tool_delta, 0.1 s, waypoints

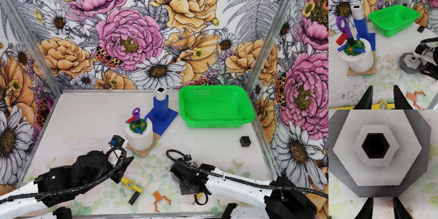R 110 850 304, -2 96 30, 99 -2 15, 30. L -128 644 331, 54 49 69, 79 -2 -61, 30. Camera 876, 0 76 65, 100 0 0

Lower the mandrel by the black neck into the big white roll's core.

R517488497505503501499 L500500500500500500501
